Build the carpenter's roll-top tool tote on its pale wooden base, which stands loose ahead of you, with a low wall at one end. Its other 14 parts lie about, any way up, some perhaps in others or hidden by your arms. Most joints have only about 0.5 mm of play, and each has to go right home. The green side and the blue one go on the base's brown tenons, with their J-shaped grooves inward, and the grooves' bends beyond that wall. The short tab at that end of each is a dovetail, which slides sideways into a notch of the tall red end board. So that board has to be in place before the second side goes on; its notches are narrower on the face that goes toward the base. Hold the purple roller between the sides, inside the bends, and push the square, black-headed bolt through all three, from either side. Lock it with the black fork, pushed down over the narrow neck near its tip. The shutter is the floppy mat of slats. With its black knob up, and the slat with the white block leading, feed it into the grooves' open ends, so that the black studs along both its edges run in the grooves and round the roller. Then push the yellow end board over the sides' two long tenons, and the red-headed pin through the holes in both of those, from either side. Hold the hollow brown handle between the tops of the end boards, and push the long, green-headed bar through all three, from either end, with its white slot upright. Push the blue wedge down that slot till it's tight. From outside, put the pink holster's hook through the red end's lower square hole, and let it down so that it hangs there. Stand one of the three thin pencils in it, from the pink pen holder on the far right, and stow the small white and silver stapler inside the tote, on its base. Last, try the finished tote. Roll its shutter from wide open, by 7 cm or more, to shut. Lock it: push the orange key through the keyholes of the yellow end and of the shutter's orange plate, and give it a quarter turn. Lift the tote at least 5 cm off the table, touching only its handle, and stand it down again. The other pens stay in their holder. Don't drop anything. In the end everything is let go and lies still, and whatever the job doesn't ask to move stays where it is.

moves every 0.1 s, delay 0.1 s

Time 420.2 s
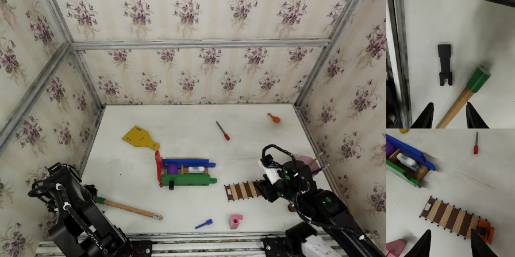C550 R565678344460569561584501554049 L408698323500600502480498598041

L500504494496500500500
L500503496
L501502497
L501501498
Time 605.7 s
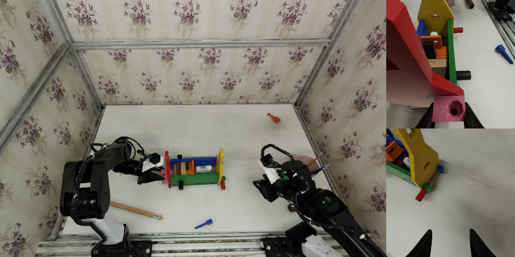C550 R565677344462569561585501552047 L474691356586551503504500400034

L502496500
L501496500
L501496500
L501497500
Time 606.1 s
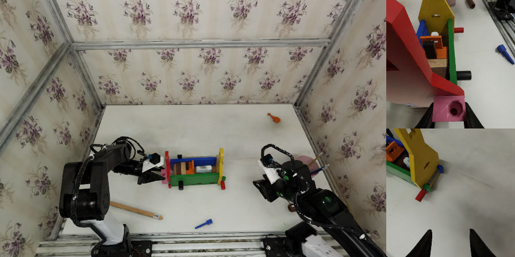C550 R565677344462569561585501552047 L474691356586551504504501400034

L501497500
L501497500
L501497500
L501497500
L501497500
L501497500
L501497500
L501498500
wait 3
L501499500500499501490
L501498500501499502490
L501499500500498503490
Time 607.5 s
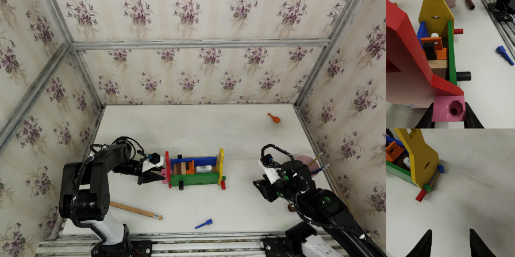C550 R565677344462569561585501552047 L474690356586550504504501400034

L499501500500498504490
L498503501500498504490
L497504502500498504490
L497504502500498503490
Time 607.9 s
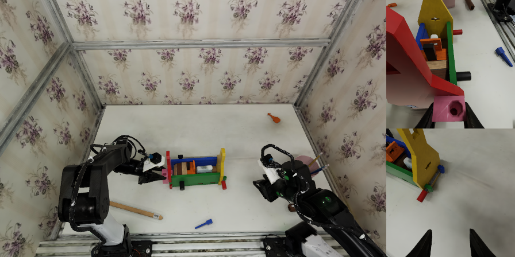C550 R565677344462569561585501552047 L475689355586551504504501400034

L497504502500498503490
L497505503
L498505503
L499505502
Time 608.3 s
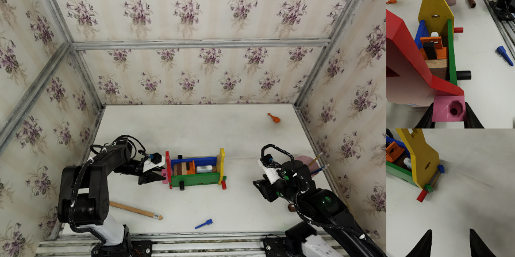C550 R565677344462569561585501552047 L475689355585553505505500400034

L499506502
L499507501
L499508501
L499509501
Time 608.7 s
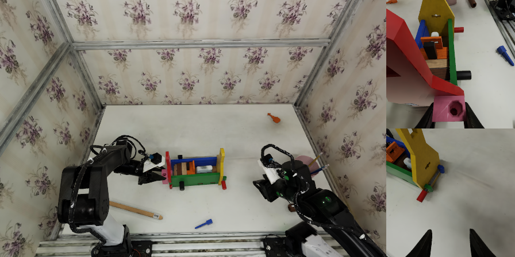C550 R565677344462569561585501552047 L475690355585553505506501400034

L499509502
L498509501
L498509501
L498509501
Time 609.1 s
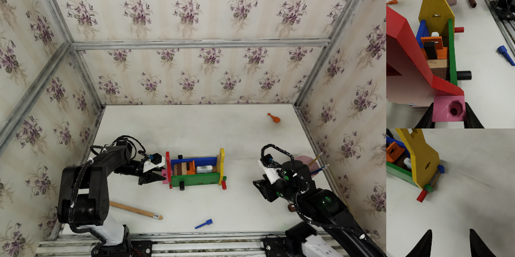C550 R565677344462569561585501552047 L475690355585552506506501400034

L498509501
L498509501
L498509501
L498508501
L498507501
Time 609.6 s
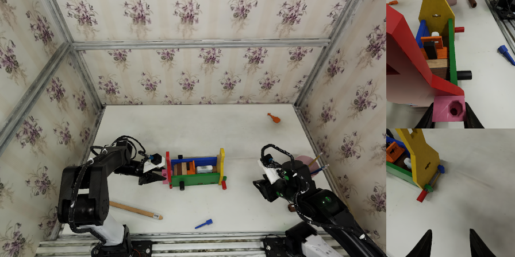C550 R565677344462569561585501552047 L475690355585552506506502400034

L498506500
L498504500
L498503500
L498503500
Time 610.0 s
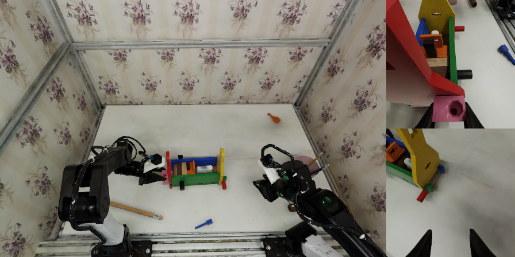C550 R565677344462569561585501552047 L475691356585552505506501400034

L498502500
L498502500
L498502500
L499502500
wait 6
R503502500500504499500 L499501500500500501531
R506505501500507499500 L499501500500500501531
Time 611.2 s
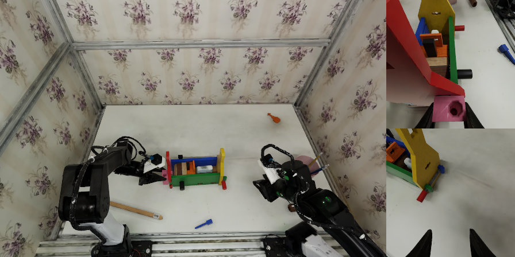C550 R565677344462569561585501552047 L474692356584553506506502400043

R511507503500514500500 L500499500500500500521
R515509505500520500500 L502496498
R517511506499525500500 L498493499499500497500
R519511508499528500500 L493490499499499497500
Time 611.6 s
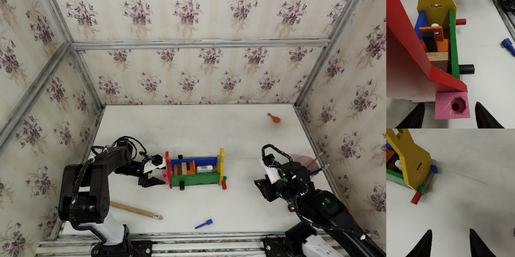C550 R567678345469569565591501542047 L474693356583556506506502400064

R521510509500530500500 L490488498499500497500
R522510509500532500500 L488486499500500497500
R523509507501532500500 L489486497500501497500
R524508506501532500500 L490487495499501497500
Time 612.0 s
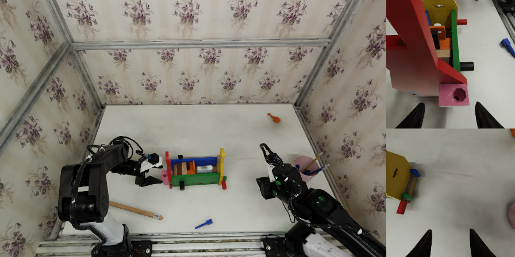C550 R571680347486571569598501519047 L470691356583556507507502400064

R526507503501532500500 L488486495499501497500
R527506501501532499500 L487485495499500497500
R527503499502532499500 L488484495496495498500
R527500498503532499500 L491484494493489498500
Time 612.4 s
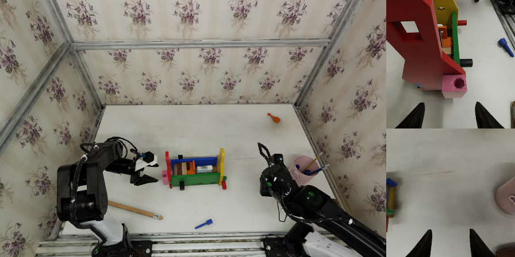C550 R576684347508572569599501487047 L465688356583555508509501400064

R528497497504532499500 L493484493490484499500
R529497496504532499500 L494483492489480499500
R531497494503531499500 L493486494488478499476
R532498492503531498500 L492489496487476499476
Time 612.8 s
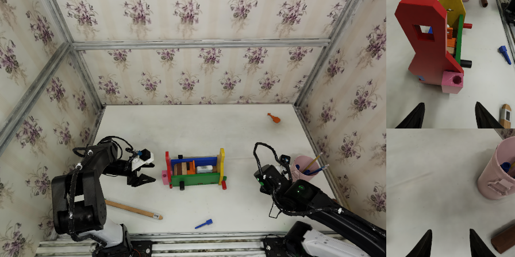C550 R582685347525572564593501463047 L464685354581556515522494403058

R533499489503531498500 L491492497486475499487
R535499487503531497500 L490493498486475499500
R537499485502531496500 L489493498487475499500
R537499484502530496500 L488494498487475499500
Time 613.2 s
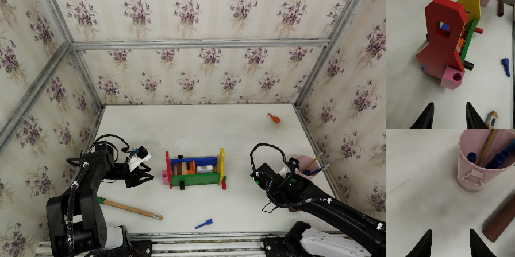C550 R588687345541573555579501439047 L461683353576560526544481412040

R538500482502529496500 L487495497487475500500
R538501481501528495500 L486496497487475500500
R539502479500528495500 L485496497487475500500
R540504477499528494500 L484497496488475500500
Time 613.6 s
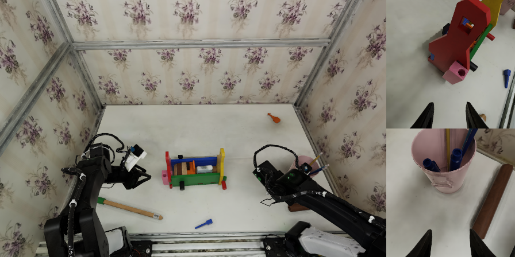C550 R598689341556573539555503416047 L457681351567565535566470431040

R541507475499527494500 L484498496488475500500
R541510473498526494500 L483499495488475500500
R541514471496524493500 L483500495487474500500
R540516472496523494500 L482501494487474500500
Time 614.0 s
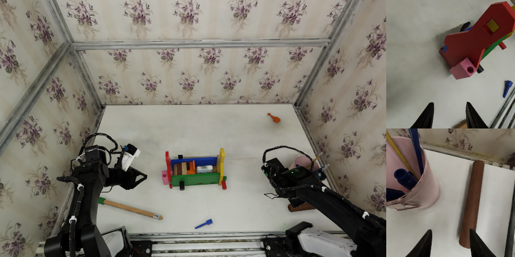C550 R608692337563574524531504405047 L453681350558570542579465449040

R534520480497517494500 L481501493486474500500
R530523486498511494500 L480501492486475500500
R519516492497504494500 L479502492487475500500
R512507496497500495500 L478500493488475501500
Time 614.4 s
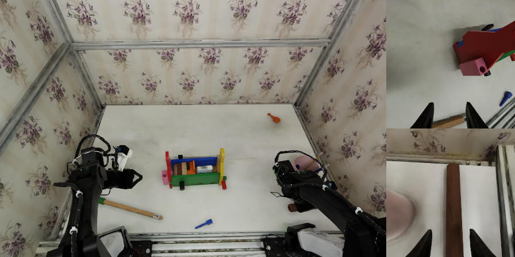C550 R617699331567574509510503401047 L448682348547576544588460475040

R507500498497498495500 L477498494489475502500
R506499495496498495500 L476497494489475502500
R506499493495498494500 L475496495489475502500
R506499492495498494500 L474495495490475502500
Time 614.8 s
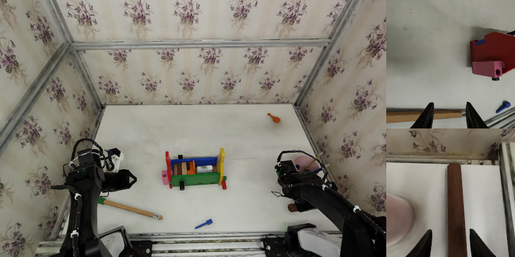C550 R618700333567573510510504401047 L441683345535584542591459506040

R505499491495499495500 L474496495489475503500
R504500492496499497500 L473498495489475503500
R503499494497500498500 L472499494489475502500
R501500496 L471500494489475502500
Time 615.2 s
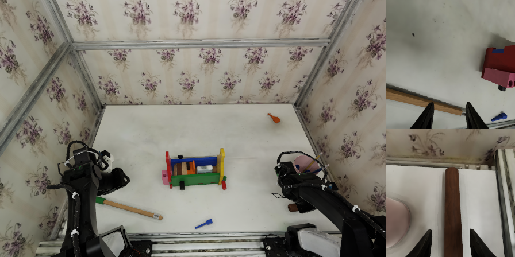C550 R620700331570571508511501401047 L434684344524589539587463532040

R500500498 L471500494489475503500
L471500494489476503500
L470501494489475503500
L469501493489475503500
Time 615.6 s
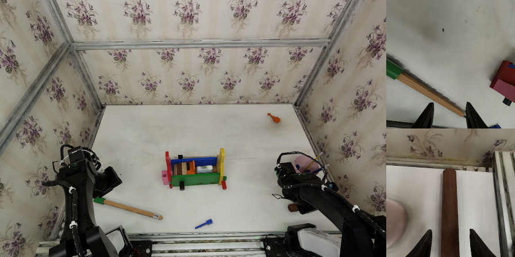C550 R620700330571570507511499401047 L427686342514594531577470556040

L469502493489475504500
L468503493489475504500
L468504493488475504500
L467505493488475504500
